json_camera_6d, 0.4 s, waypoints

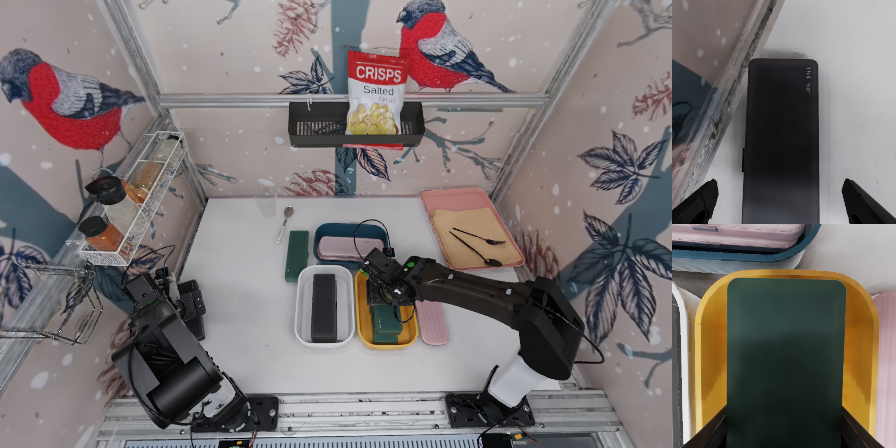R 138 197 853, -1 31 95, 100 1 1, 68. L -433 238 863, -21 18 96, 92 -28 25, 89. Camera 882, 1 -64 -77
{"right": {"position": [0.138, 0.197, 0.853], "rotation": [0.006, -0.950, 0.312, 1.000, 0.009, 0.009], "gripper": 0.068}, "left": {"position": [-0.433, 0.238, 0.863], "rotation": [-0.319, -0.941, 0.111, 0.925, -0.284, 0.253], "gripper": 0.089}}

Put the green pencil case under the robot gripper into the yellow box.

{"right": {"position": [0.139, 0.210, 0.868], "rotation": [0.005, -0.948, 0.317, 1.000, 0.009, 0.010], "gripper": 0.028}, "left": {"position": [-0.435, 0.248, 0.881], "rotation": [-0.321, -0.940, 0.114, 0.925, -0.285, 0.252], "gripper": 0.089}}
